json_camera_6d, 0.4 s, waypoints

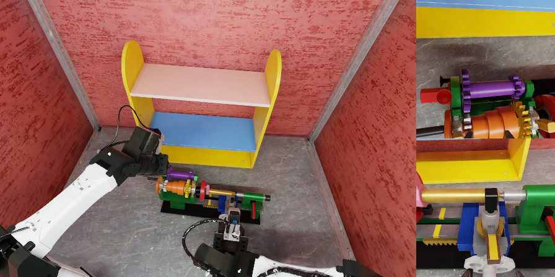R 76 280 733, 11 -44 89, 99 10 -7, 34. L -151 92 749, 27 14 95, 96 -2 -27, 24. Camera 882, 3 -66 -75
{"right": {"position": [0.076, 0.280, 0.733], "rotation": [0.063, -0.893, -0.446, 0.992, 0.103, -0.068], "gripper": 0.034}, "left": {"position": [-0.151, 0.092, 0.749], "rotation": [0.016, -0.990, 0.139, 0.961, -0.023, -0.274], "gripper": 0.024}}

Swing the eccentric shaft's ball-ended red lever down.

{"right": {"position": [0.076, 0.280, 0.733], "rotation": [0.063, -0.893, -0.446, 0.992, 0.103, -0.068], "gripper": 0.034}, "left": {"position": [-0.175, 0.086, 0.767], "rotation": [0.091, -0.996, -0.001, 0.979, 0.090, -0.181], "gripper": 0.022}}
